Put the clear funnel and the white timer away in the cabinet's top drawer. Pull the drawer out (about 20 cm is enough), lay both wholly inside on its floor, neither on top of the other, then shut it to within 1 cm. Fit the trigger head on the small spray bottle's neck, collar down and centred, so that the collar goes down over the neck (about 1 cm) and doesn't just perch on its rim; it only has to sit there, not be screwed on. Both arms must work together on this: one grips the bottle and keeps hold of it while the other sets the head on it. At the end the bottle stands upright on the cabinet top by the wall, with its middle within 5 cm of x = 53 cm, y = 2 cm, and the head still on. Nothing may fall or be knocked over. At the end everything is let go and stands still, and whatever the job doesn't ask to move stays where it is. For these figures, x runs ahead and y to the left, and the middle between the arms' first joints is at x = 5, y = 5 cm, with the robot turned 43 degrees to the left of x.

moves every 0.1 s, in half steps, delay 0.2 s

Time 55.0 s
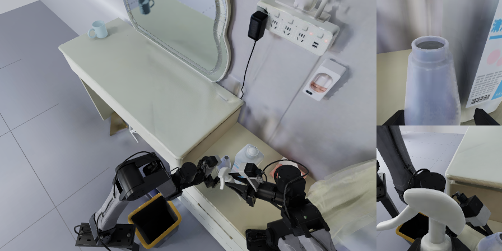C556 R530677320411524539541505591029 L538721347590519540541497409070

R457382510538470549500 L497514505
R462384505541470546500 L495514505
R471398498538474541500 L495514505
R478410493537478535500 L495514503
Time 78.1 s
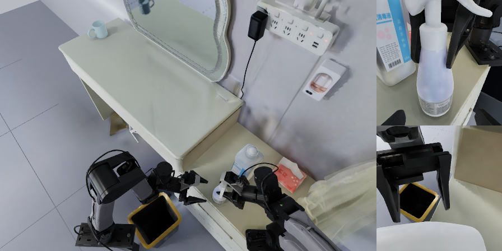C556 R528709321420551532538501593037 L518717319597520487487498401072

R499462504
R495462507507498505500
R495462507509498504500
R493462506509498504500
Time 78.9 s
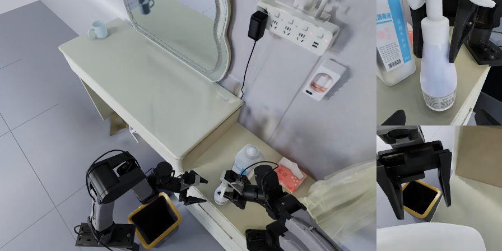C556 R529706321421553531539503592037 L518717319597520487487498401072

R498494498
hold
hold
hold
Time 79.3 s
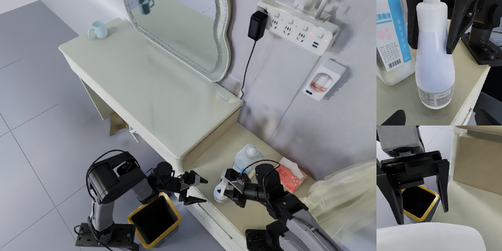C556 R529704321421552532538501592037 L518717319597520487487498401072

hold
hold
hold
hold
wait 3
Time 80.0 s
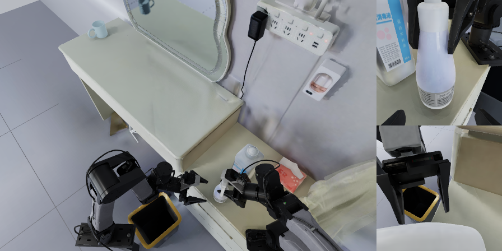C556 R529704321421552532538501593037 L517717319597520487487498401072

hold
R509494496502502500500
R520490489
R547478471502510500500
R567474454500514500500
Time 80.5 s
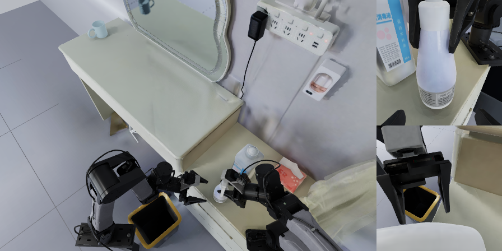C556 R529703320420551532538500593037 L517717319597520487487498401072

R586476454493530497500
R591486459485542495500
R586500464476552495500
R581508467473556498500
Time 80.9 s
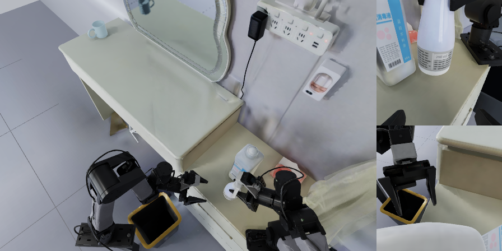C556 R543693319427545552554492583037 L517717319597520487487498401072

R575508479475556499500
R573504496478558503500
R568498511482554504500
R571492525485552506500
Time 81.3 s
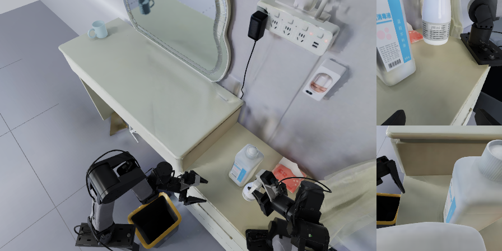C556 R559689319454550574583493556037 L517717319597520487487498401072

R583486549487552507500
R605482573491560506500
R611480600497558505500
R612474620505556503500
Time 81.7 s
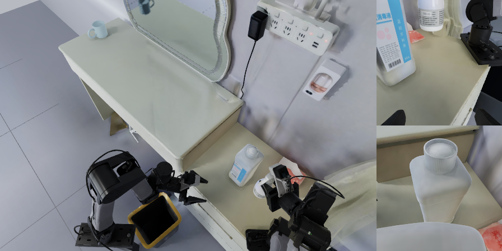C556 R568686324471552580593497536037 L517717319597520487487498401072

R595478636511546504500
R587482648515544503500
R570506652515536505500
R557528649516530507500
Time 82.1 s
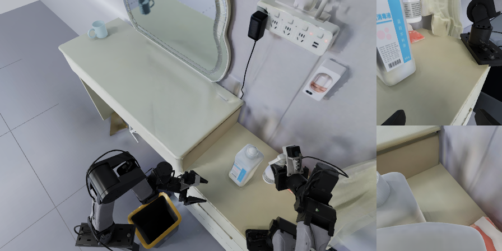C556 R580684341483553583598501520037 L517717319597520487487498401072

R551562624513526501500
R547586598507524494500
R541580562508522490500
R532566542509518488500
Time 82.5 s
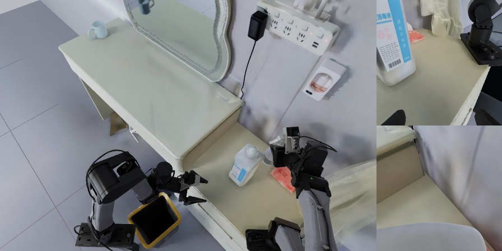C556 R585695360486555582599506512037 L517717319597520487487498401072

R528548524512516489500
R522542515510514491500
R519536510509512494500
R515532505507512494500
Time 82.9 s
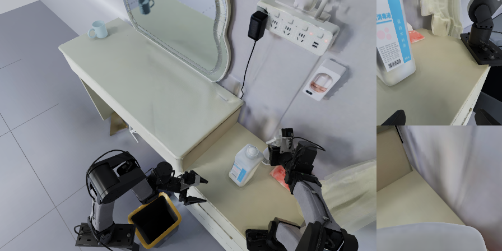C556 R587704364491554583600502510037 L517717319597520487487498401072

R515528503505510497500
R515528501503510497500
R515526501502510498500
R512524497502510498500
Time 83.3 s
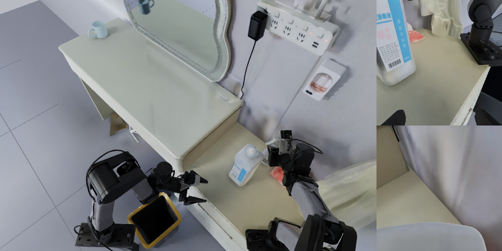C556 R587707365491552585600501509037 L517717319597520487487498401072

R511520495500510498500
R511520495500510498500
R511520493500510498500
R511520493500510498500
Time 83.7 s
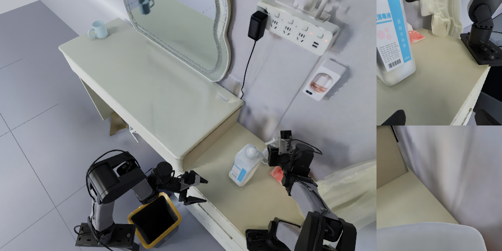C556 R587707365492552585600501509037 L517717319597520487487498401072

R511518495498510498500
R508510498500506498500
R506504501
R504504499
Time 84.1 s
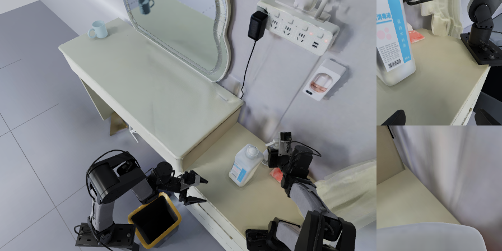C556 R588709365495552585600500506037 L517717319597520487487498401072

R502504498
R500504498
R500504498
R500504498
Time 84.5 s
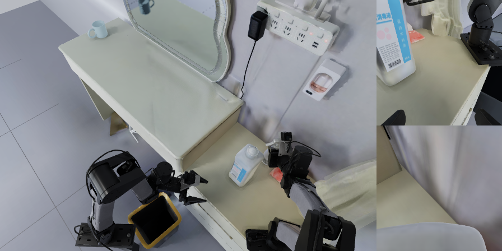C556 R589709365496551586600500505037 L517717319597520487487498401072

R500504498
R500504498
R500504498
R500504498
R500504498
R500504498498500500521
R500504498498500500521
R499506496496500501513
R499508494
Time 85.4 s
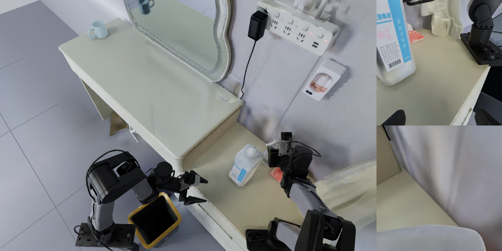C556 R589709365496550587600499505057 L517717319597520487487498401072

R499510494
R499508494
R499502486
R499496478
R500480465
R500464455
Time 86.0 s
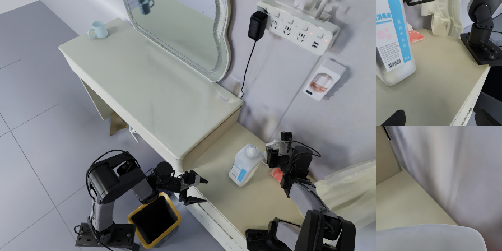C556 R589709364496552585600500505057 L517717319597520487487498401072

R501456442
R495456433497496503500
R493466442495494503500
R489472453493492504500
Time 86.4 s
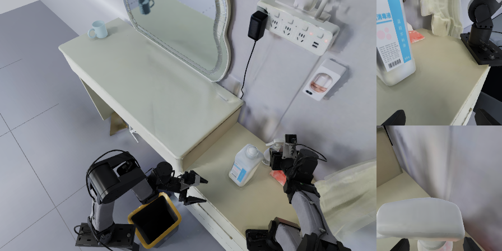C556 R590702357499549587600499502057 L517717319597520487487498401072

R488484474493492504500
R489488486495492503500
R490488494498494502500
R493482497
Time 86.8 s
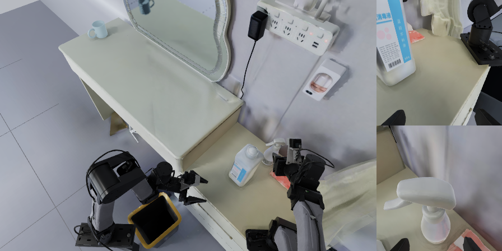C556 R590701352498553585600500503057 L517717319597520487487498401072

R494478501504496499500
R494476501506496499500
R497476503506496499500
R496484501
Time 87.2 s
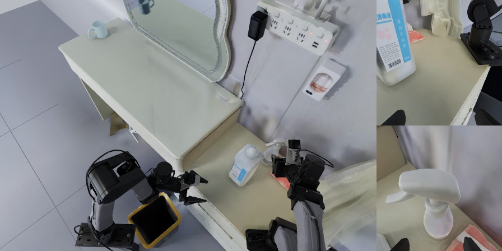C556 R589700351497553584600501504057 L517717319597520487487498401072

R498492500
hold
hold
hold
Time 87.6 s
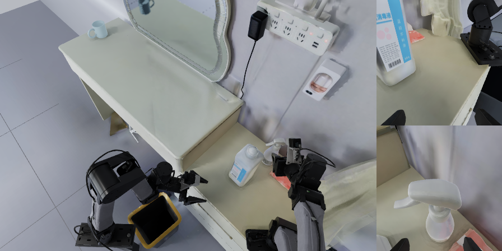C556 R589698352495552585600500505057 L517717319597520487487498401072

hold
hold
hold
hold
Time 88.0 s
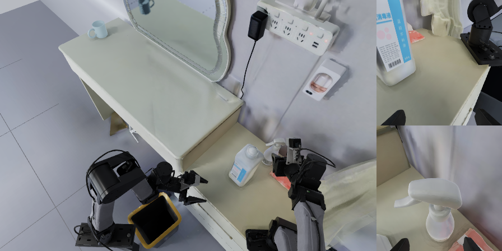C556 R589698351495552585600500505057 L517717319597520487487498401072

hold
hold
hold
hold
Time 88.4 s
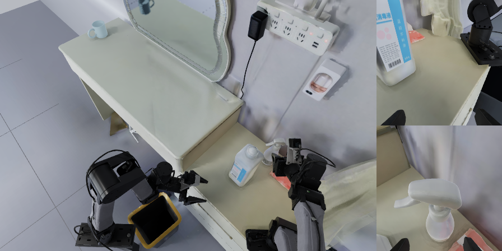C556 R589698352495552585600500505057 L517717319597520487487498401072

hold
hold
hold
hold
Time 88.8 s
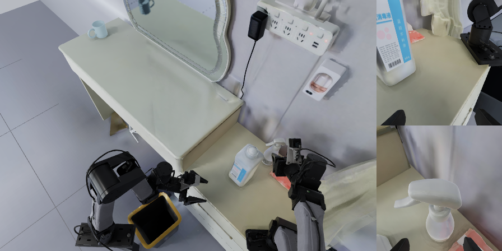C556 R589698352495552585600500505057 L517717319597520487487498401072

done
